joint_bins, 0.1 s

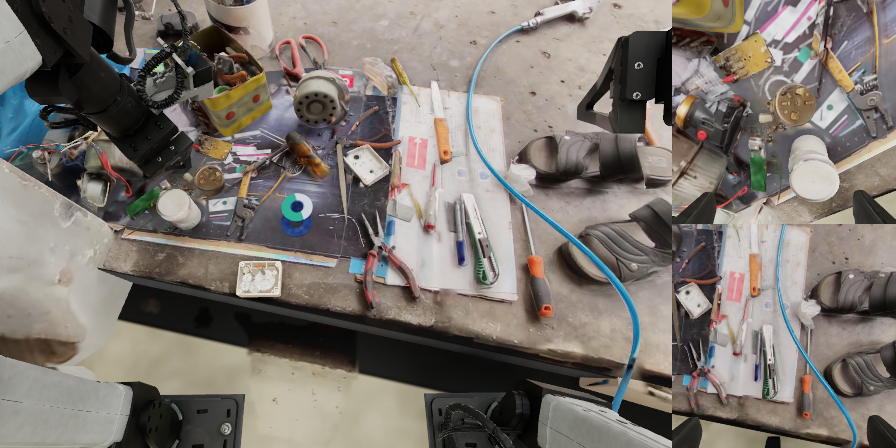R joints -13 77 98 -85 -6 -11, 273 -276 313, 45 0 -89, -2 -100 -1, 94. L joints 2 98 82 -62 2 48, 360 236 146, 21 -3 -98, -70 -70 -13, 78. Camera 55 -4 558, 41 0 -91, -1 -100 0

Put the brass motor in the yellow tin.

128 128 128 128 128 128 255 126 142 134 134 128 131 207
